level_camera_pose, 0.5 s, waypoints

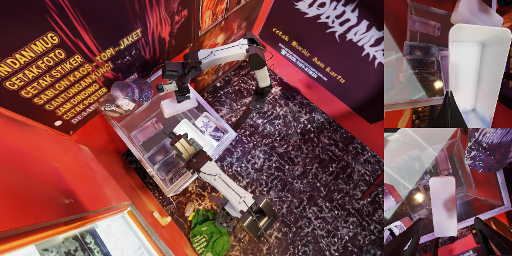R -76 900 450, -31 95 -8, -34 -4 94, 92. L -17 895 182, -12 89 44, 69 -25 68, 2. Camera 1022, 0 96 29, 100 0 0
R481725362469595492466496594092 L496724295488589544569475568002

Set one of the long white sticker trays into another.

R479730359471595491461497592092 L499727294485590541563477574000
